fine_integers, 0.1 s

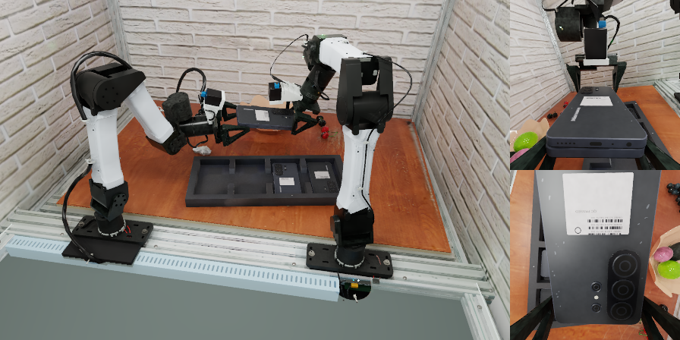R 331 -129 199, 8 42 -90, 94 26 21, 92. L 294 4 209, 25 -96 9, -94 -27 -23, 78. Camera -601 -174 701, 80 13 -59, 16 -99 0
33149,-12904,19932,-17021,-23439,-5879,9160,29427,412,20881,12319,-11998,16120,7840

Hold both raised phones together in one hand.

33289,-12867,20436,-17101,-23442,-6238,9180,29414,411,20877,12303,-12011,16105,3714
